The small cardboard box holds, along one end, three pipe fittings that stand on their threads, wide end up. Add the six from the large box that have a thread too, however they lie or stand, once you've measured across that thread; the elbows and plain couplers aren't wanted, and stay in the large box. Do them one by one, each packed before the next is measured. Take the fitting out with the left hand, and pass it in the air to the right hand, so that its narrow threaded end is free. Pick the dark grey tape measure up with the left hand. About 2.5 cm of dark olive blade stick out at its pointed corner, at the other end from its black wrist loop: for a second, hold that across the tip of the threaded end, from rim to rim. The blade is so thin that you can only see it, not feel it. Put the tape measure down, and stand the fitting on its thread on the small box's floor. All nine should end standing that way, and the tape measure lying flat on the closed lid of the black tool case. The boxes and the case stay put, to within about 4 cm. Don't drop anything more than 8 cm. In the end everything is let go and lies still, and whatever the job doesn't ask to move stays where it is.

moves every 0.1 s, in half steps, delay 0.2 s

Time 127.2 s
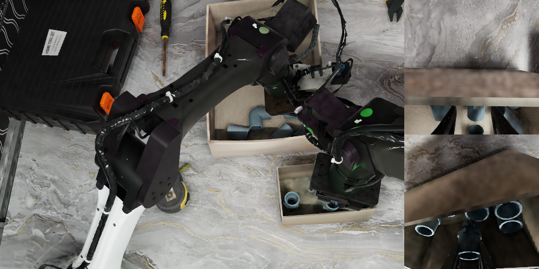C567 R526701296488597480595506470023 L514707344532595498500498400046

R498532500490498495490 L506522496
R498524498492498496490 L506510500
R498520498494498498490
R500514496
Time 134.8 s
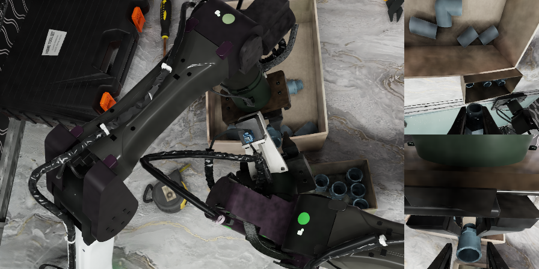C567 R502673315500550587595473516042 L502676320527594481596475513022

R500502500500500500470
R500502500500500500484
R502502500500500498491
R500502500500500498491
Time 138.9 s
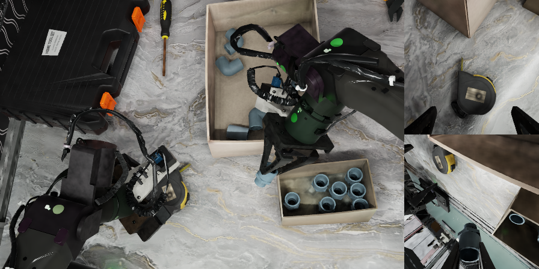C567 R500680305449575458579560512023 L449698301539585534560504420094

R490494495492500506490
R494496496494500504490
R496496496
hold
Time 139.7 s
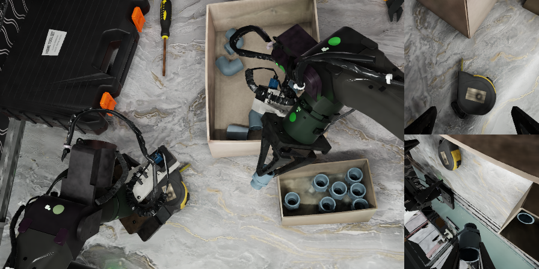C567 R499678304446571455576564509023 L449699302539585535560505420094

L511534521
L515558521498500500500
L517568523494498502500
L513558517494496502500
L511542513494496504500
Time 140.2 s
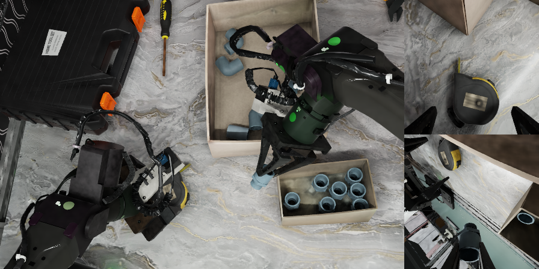C567 R499678304446571455576564509023 L450707301539587529559501419094

L505518518
L503506514
L499500512504496502500
L497500510
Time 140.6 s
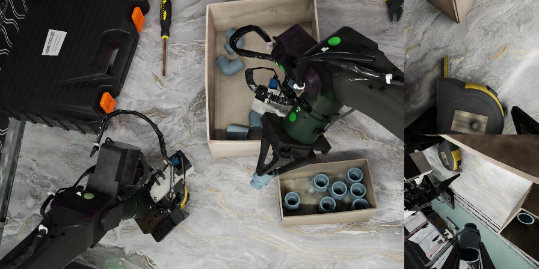C567 R499678304446571455576564510023 L452713302538589526559498419094

L496502508
L496502506
L496502504
L496502502
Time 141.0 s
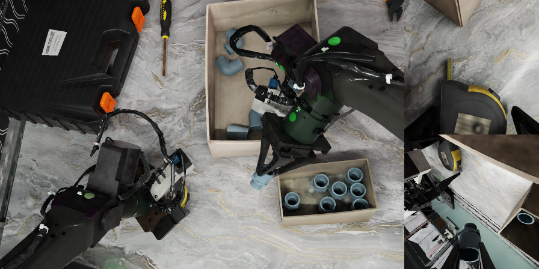C567 R499678304446571455576564510023 L452712303538588528559500419094

hold
hold
hold
L500500500500500500460
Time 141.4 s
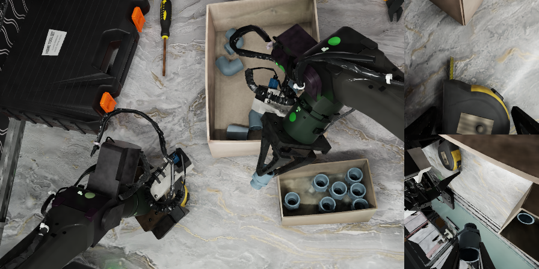C567 R499678304446571455576564510023 L452713303537589528560500420094

L500498500500500500460
L502498500500500500472
L502498500500500500481
L500498500500498500481
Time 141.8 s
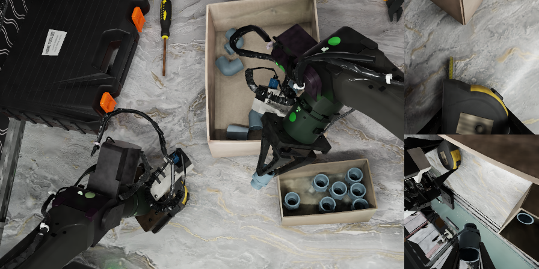C567 R499678304446571455576564510023 L452713303537589528560500420068

L500498500500500500481
L490482501509508516490
L478466501518516529490
L484444505541534548490
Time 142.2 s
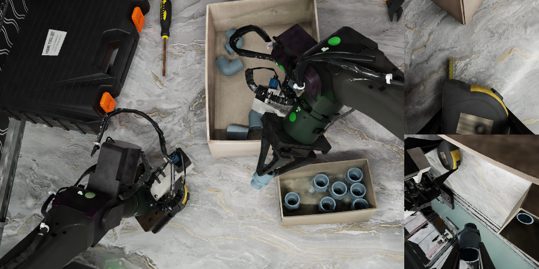C567 R499678304446571455577564510023 L452713303536589528560501420068

L499426516561550561490
L523424515573566564490
L531428512578570566490
L536434506576572566490
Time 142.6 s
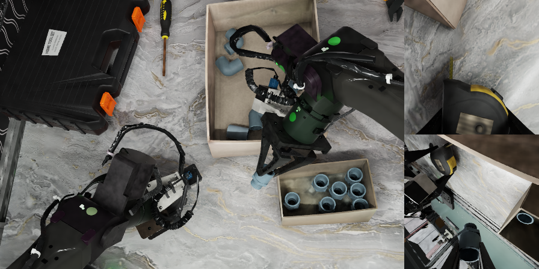C567 R499678304446571455577564510023 L453706301523588541534532411068

L544436504577572564490
R488514495 L548440499573572558490
R476528491504500502490 L552442497569570552490
R475534483502500500490 L552446499558560541490
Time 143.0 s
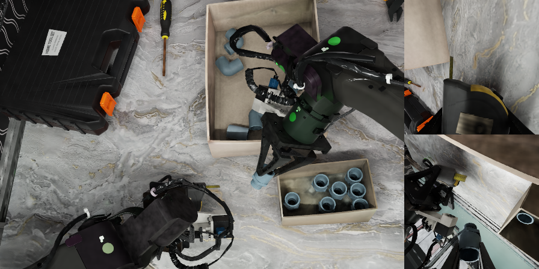C567 R499678304446571455577564509023 L462700296521579558479562424068

R479538473498500498490 L554448501550552531490
R487524479 L547446512537532516490
R493514488 L545444522526518505490
R498506492 L535446524518508497490
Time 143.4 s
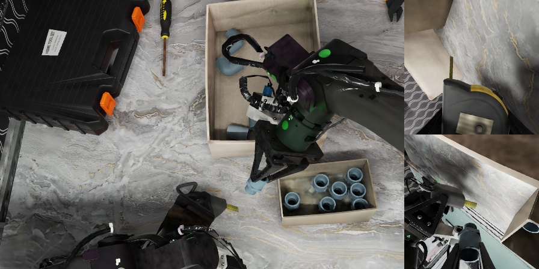C567 R496683302447572455577563509023 L468697293526571565444566450068

R500506492 L529452521516504493490
R501506490 L521462519514500491490
R501504488 L515466517512498491490
R501502490 L515468517512498491490
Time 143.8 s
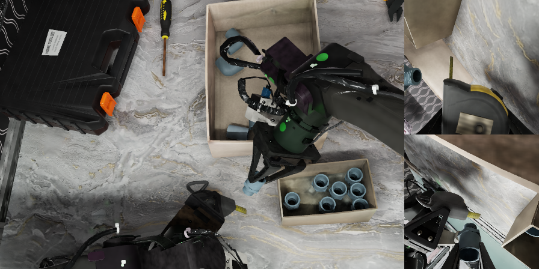C567 R495684302446572456577563508023 L471695293528570566440566455068

R500498492 L515468515510498491490
R500494496 L515470515510498491490
R500494498 L513474511508498492490
R500494500 L506486508504498494490
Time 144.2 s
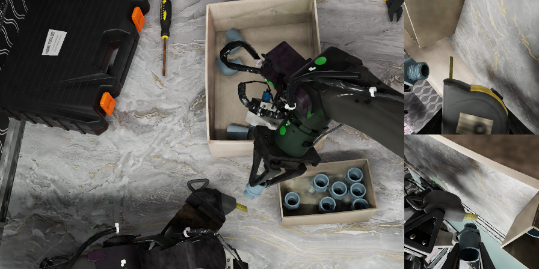C567 R496685301447572455577563508023 L472693295529567568441569457068

R500492500 L500494502
R500494500
R500494500
hold
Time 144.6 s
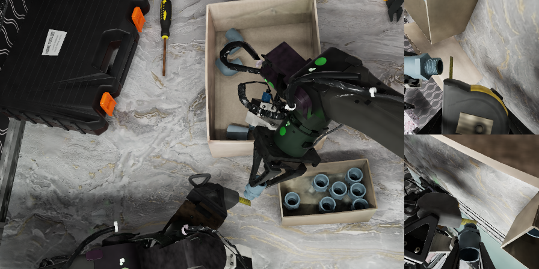C567 R496684301447572455577563508023 L473691296530565570444571458068

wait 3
L504498502498498500490
L508494504496496498490
L510492505496494496490
L508496506494492496490
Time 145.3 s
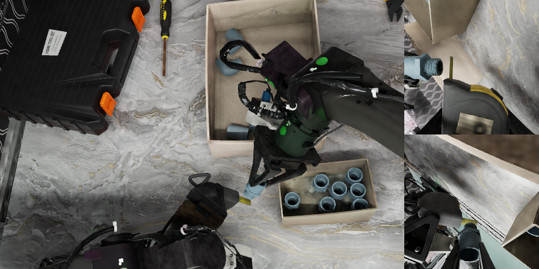C567 R496684301446572455577563509023 L473690296530565570444572458068

L502504502494494498490
L498508500494496500490
L498510498
L498512496
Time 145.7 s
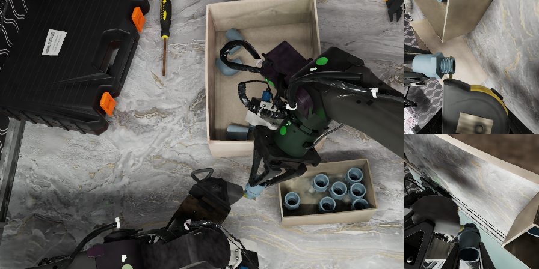C567 R496684301446572455577563509023 L475688297530564571447573456068

L498510496
L500510496
L500510496
L500508498
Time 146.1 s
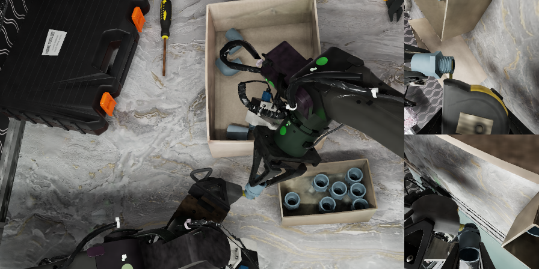C567 R496684301446572455577563509023 L474688297529565570447572455068

L500504498
hold
hold
hold
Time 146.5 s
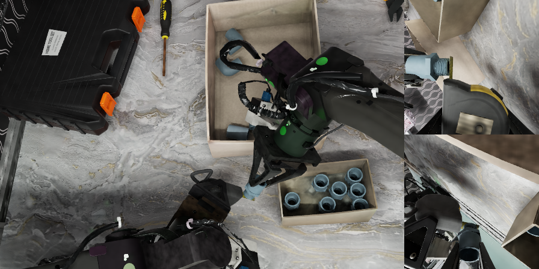C567 R496684301446572455577563509023 L474689297529566569447571454068

hold
hold
hold
hold
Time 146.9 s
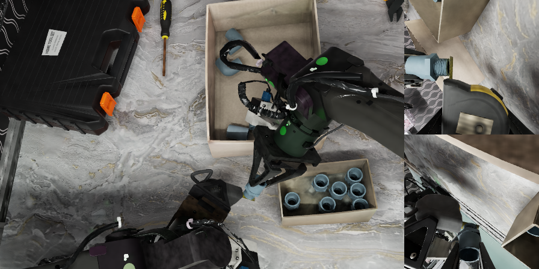C567 R496684301446572455577563509023 L474689297529566569447571454068

hold
hold
hold
hold
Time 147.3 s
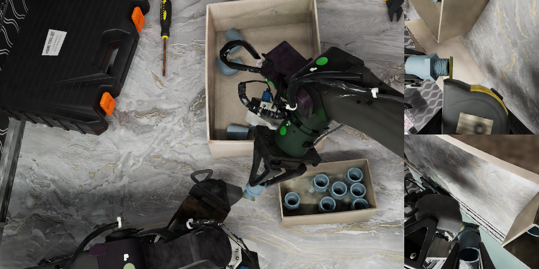C567 R496684301446572455577563509023 L474689297529566569447571454068

hold
L487522487492496494490
L477542473483494487490
L464552470456472464490
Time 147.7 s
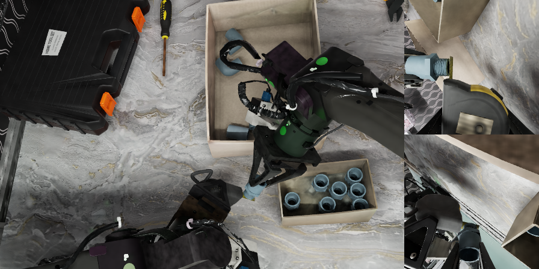C567 R496684301446572455577563509023 L474689297529566569448572454068

L459556474433454445490
R510500499510490497490 L461542486418436430490
R518500501520480495490 L463538488412432423490
R532496502540462492490 L463536486410432423490
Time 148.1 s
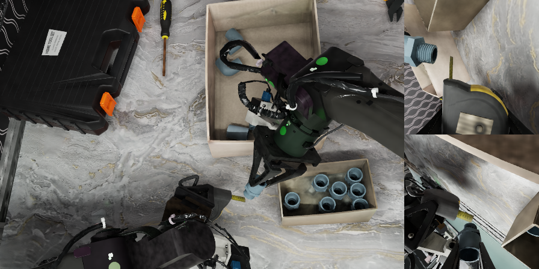C567 R496684301446572455577563509023 L468694296532574560477567429068

R546492502554448489490 L465534486412434421490
R554486501563436489490 L464534494422436428490
R558480503569430488490 L464532502433438435490
R558482505572426490490 L474550501446454459490
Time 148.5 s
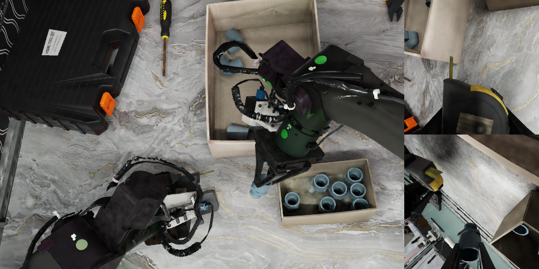C567 R499683301457581461574557536023 L458697300538580547536535413068

R556488507572424490490 L486566501455470480490
R556498507571426488490 L501574490464490492490
R556510505571426486490 L509566489472498495490
R553512509573426488490 L512542493484502495490
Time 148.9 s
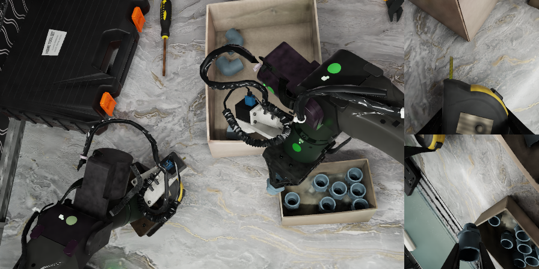C567 R506678300469593478554536576023 L451706301535587535560508420068

R545510516574426490490 L516528497490504495490
R541506518574428492490 L514516495494504492490
R537504518574428494490 L514508493496504492490
R535516514564434491490 L512504493498504492490
